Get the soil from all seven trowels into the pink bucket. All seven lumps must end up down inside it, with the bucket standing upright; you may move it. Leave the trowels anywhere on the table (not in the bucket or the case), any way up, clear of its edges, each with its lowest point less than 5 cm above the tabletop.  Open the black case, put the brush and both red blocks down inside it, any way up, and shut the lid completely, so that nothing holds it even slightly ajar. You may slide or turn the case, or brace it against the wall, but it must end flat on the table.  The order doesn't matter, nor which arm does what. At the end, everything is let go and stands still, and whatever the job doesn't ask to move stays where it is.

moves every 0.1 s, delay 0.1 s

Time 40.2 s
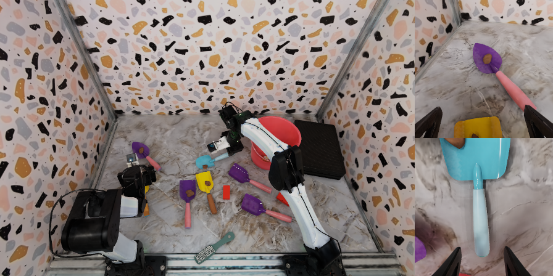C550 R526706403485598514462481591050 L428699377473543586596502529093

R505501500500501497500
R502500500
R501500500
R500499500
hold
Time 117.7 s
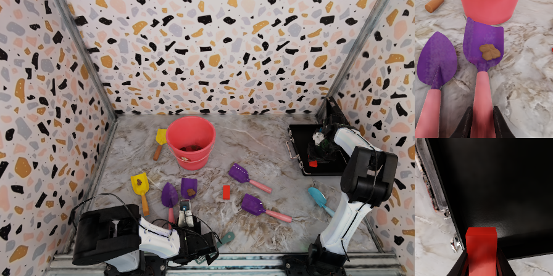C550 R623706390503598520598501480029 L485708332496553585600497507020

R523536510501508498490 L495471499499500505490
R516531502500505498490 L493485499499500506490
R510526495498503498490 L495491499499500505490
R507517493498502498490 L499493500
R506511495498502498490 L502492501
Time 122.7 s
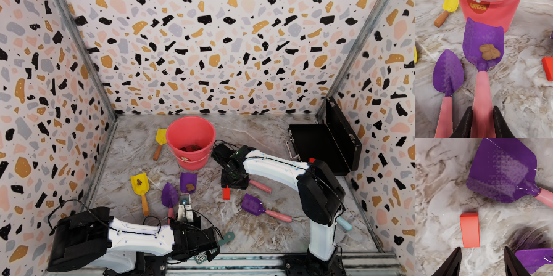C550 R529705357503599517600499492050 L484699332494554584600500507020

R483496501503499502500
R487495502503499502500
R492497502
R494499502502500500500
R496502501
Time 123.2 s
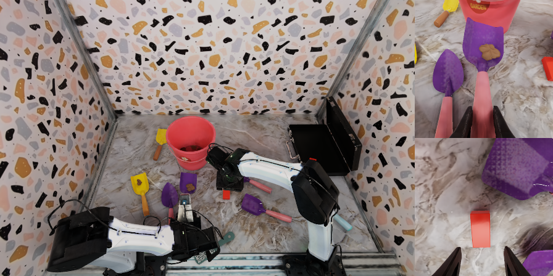C550 R525707356501598517600500492050 L484699332494554584600500507020

R497504500
R497501500
R498500499
hold
R500500498
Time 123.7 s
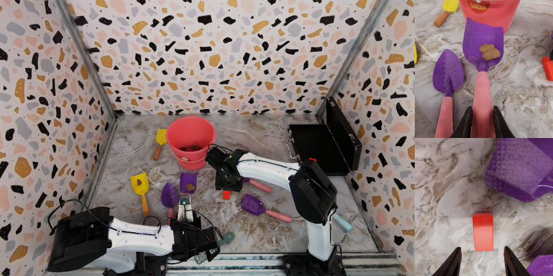C550 R524708357501598518600501491050 L484699332494554584600500507020

R500499498
R501499498
R501499498
hold
hold
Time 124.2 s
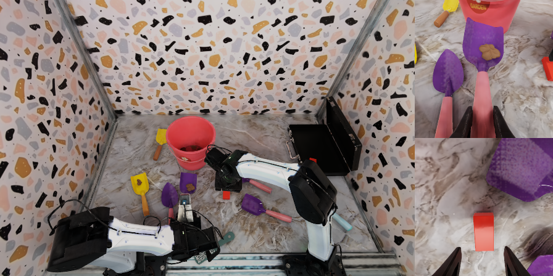C550 R523708356501598519600500492050 L484699332494554584600500507020

hold
hold
R496507503502499502500
R491514507503499504500
R493523506503499503500
R494527505502499502500
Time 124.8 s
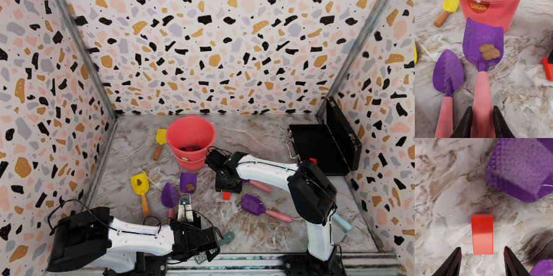C550 R524710356502598519600500492050 L484699332494554584600500507020

R498526502500499500500
R499521501
R499512501500499500500
R500507500499499500500
R499504501500499500490
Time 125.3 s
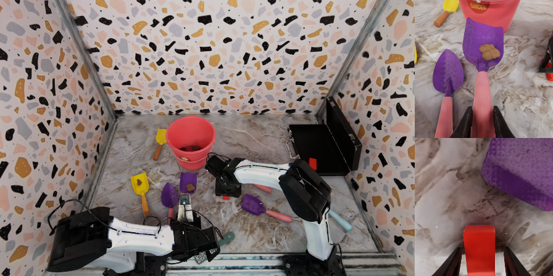C550 R524719356502598519600499492050 L484699332494554584600500507020

R499504501499499500490
R499504501499499500488
R500504500499499500493
R500503500500499500490
R500503500499499500493
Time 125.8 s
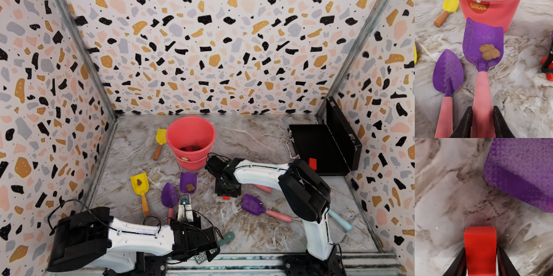C550 R524719356502598519600500492033 L484699332494554584600500507020

R500495500499499500469
R500487500499499500471
R500471500499499500472
R499455500500500500472
R498447501501500501472
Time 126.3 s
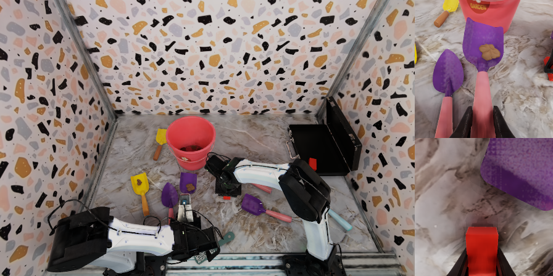C550 R524718356503598518600498492029 L484699332494554584600500507020

R499444501
R501456499
R502468498
R503479498
R501482499
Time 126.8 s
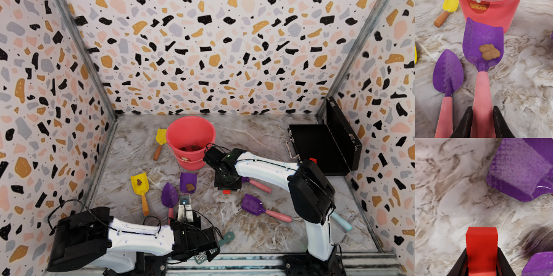C550 R523707357504598518600498492029 L484699332494554584600500507020

R499482501502500503490
R498482502502500503490
R497483502502500504490
R497486502502500503490
R499493501
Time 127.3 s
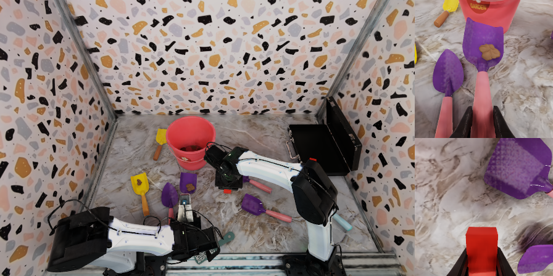C550 R524703356503598519600498492029 L484699332494554584600500507020

hold
R500502500
R500502500
R499502500
R499502500
R499502500
R499502500
R500502500
R500502500
R500502500
R499502499
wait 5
L487494495498498507490
L474488490496496514490
R507499502 L475475486495494512490
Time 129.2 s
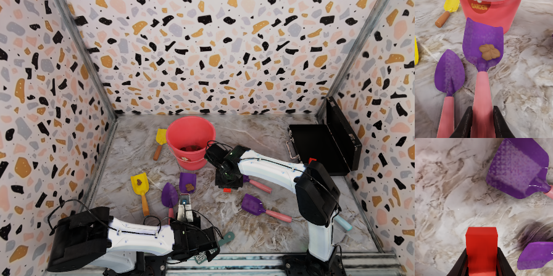C550 R524702356502598519600500493029 L484699332493554584600501507020

R514496504499501499490 L479465484496493508490
R517494504 L483462484496493504490
R522491507499501499490 L483461485495492503490
R524487506499501499490 L482461486494492504490
R526484506499501499490 L483459486493492504490
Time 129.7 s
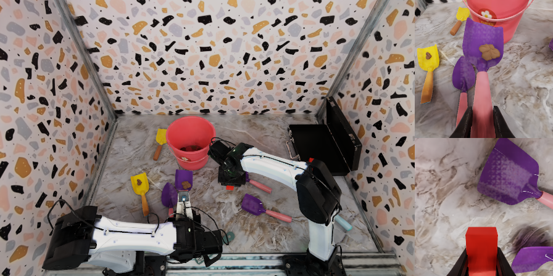C550 R527702359503598518600499491029 L482684328486556582599506513020

R522483503 L483469488494493505490
R522484505500501500490 L489472495493493502490
R523485507501501501490 L496473501493492499490
R526485510501502501490 L505469506492492494490
R521487506 L502480504493494497490
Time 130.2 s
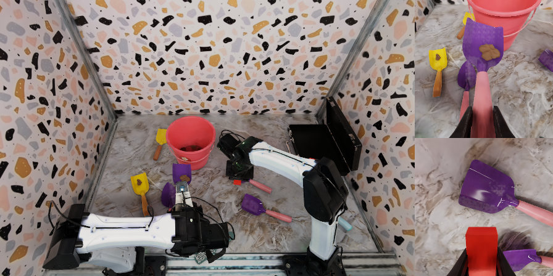C550 R535699364503598518599499487029 L484668327484559579598499520020

R524490506501501500490 L501485509493495498490
R529492508501501500490 L503487515492495499490
R536493512501502500490 L505482524491494498490
R541492517501503501490 L506480528491494498490
R541493518502503501490 L505484529490495499490
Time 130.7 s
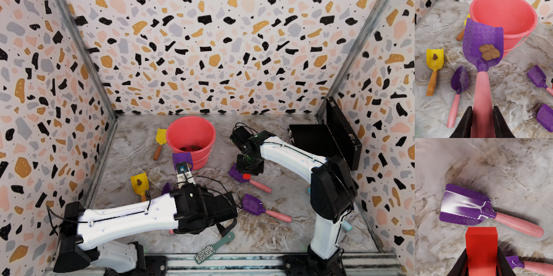C550 R544697369504598518599499483029 L487659334482564575595491530020

R539495516502502501490 L506488529490495499490
R538496515502502501490 L506492530489495499490
R537496516502501501490 L506494531489495499490
R537497517502501501490 L506497532489495499490
R538498517502501500490 L506501532489495499490
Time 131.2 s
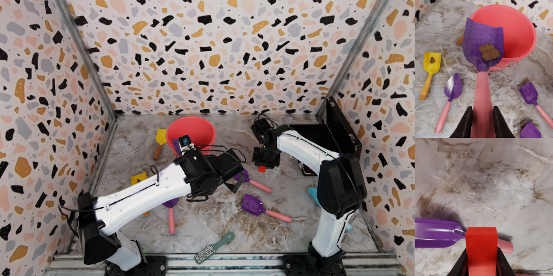C550 R562697377506598517597499475029 L490651349476569568590489543020

R537500517501502500490 L507505532488496497490
R537501518501502500490 L508508532488496496490
R536503520500502500490 L510512532485498491490
R536504522500502500490 L511517531483499486490
R535504522500501500490 L508522527481502482490
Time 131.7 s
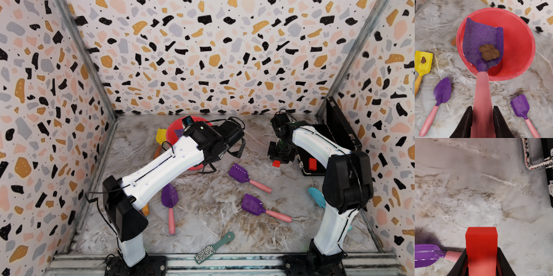C550 R580698385507598517595499468029 L493652368474578558584488554020

R535503521500501500490 L507526522479504479490
R535503521500502500490 L507527518478506477490
R536503520500502501490 L508527516478506476490
R537505518499502501490 L509527515478506475490
R537505517498502501490 L509527514478506475490
